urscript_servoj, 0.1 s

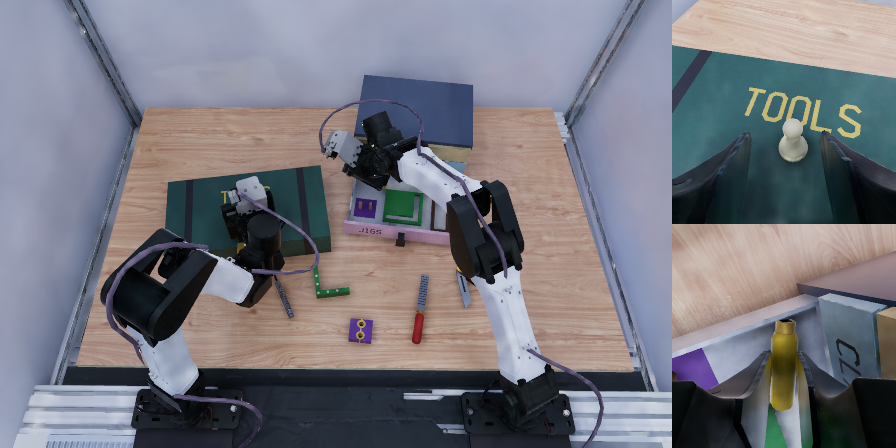R joints 27 138 113 -29 -7 -43, 524 -43 38, 46 37 -80, 87 -37 33, 18. L joints -31 101 31 61 -54 -6, 396 228 109, 91 40 -10, 40 -92 -2, 50. Camera -176 13 974, 52 2 -85, 1 -100 -1
servoj([0.4714, 2.4079, 1.9772, -0.5130, -0.1268, -0.7511]) # right
rq_move(201) # right
servoj([-0.5425, 1.7608, 0.5433, 1.0610, -0.9445, -0.1075]) # left
rq_move(107) # left

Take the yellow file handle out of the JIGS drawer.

servoj([0.4711, 2.4140, 1.9786, -0.5355, -0.1300, -0.7494]) # right
rq_move(255) # right
servoj([-0.5435, 1.7612, 0.5482, 1.0652, -0.9365, -0.1071]) # left
rq_move(104) # left
